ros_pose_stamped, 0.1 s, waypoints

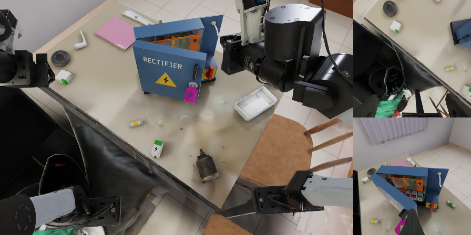R 309 -85 353, 86 36 -37, 36 -93 -8, 0. L 266 359 304, 46 2 -89, 2 -100 -1, 92. Camera -60 53 693, 46 -5 -88, -6 -100 2
right_pose: {position: {x: 0.3092, y: -0.0854, z: 0.3535}, orientation: {x: -0.818, y: -0.129, z: -0.544, w: 0.134}}
right_gripper: {position: 0.0000}
left_pose: {position: {x: 0.2655, y: 0.3585, z: 0.3039}, orientation: {x: -0.971, y: -0.009, z: -0.239, w: 0.008}}
left_gripper: {position: 0.0922}

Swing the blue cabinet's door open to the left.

right_pose: {position: {x: 0.3037, y: -0.0805, z: 0.3457}, orientation: {x: -0.792, y: -0.238, z: -0.529, w: 0.191}}
left_pose: {position: {x: 0.2657, y: 0.3585, z: 0.3042}, orientation: {x: -0.971, y: -0.009, z: -0.240, w: 0.008}}
